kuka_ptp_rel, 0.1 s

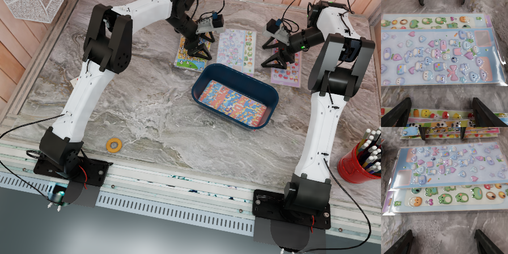R joints -3 154 134 -75 -48 -94, 496 -205 15, -3 74 -67, 100 0 -4, 78. L joints -22 152 132 -49 41 59, 491 -13 15, -1 -71 -71, -100 -1 2, 78. Camera -145 -60 725, 42 8 -91, 18 -98 0

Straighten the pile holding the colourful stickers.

R: PTP_REL {A1 0.46, A2 -0.40, A3 -1.38, A4 1.69, A5 -0.04, A6 0.55}
R: GRIP(79.6)
L: PTP_REL {A1 -0.25, A2 0.24, A3 -0.72, A4 2.01, A5 0.59, A6 -0.97}
L: GRIP(78.5)
